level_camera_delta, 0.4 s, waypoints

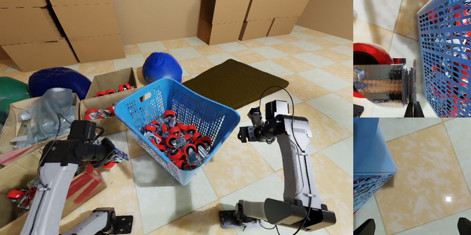R 347 535 384, -4 89 46, 100 2 5, 92. L -268 557 303, 21 87 44, 68 -45 58, 3. Camera 833, 1 73 68, 100 -1 0

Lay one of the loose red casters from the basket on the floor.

R500500500 L474626511479499511497
